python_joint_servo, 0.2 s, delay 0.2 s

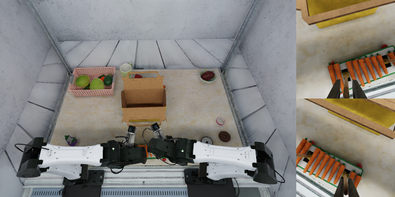R joints 77 63 45 -44 27 41, 135 -70 149, 54 30 -79, 48 -87 0, 7. L joints -83 75 53 -52 -35 -63, 125 56 143, 59 -15 -79, -27 -96 -1, 19. Camera -140 -36 950, 55 1 -83, 0 -100 -2
right.servo_j([1.341, 1.102, 0.792, -0.768, 0.470, 0.711])
right.gripper.move(0.007)
left.servo_j([-1.453, 1.315, 0.924, -0.908, -0.604, -1.099])
left.gripper.move(0.019)

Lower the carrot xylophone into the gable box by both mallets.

right.gripper.move(0.000)
left.servo_j([-1.407, 1.182, 0.826, -0.786, -0.519, -0.821])
left.gripper.move(0.020)
